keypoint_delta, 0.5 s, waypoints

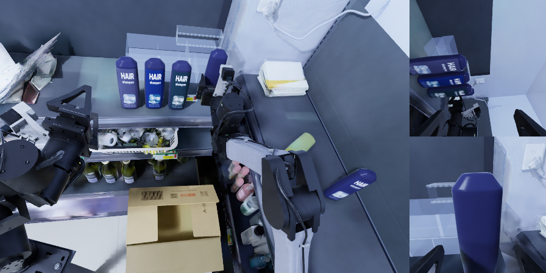R 139 506 573, -9 -5 99, 100 0 9, 86. L -160 395 312, 15 -4 99, 7 -100 -5, 86. Camera 698, 16 82 55, 98 -20 0

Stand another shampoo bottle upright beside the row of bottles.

R499505535491509497499508501 L500500500501496500500504500
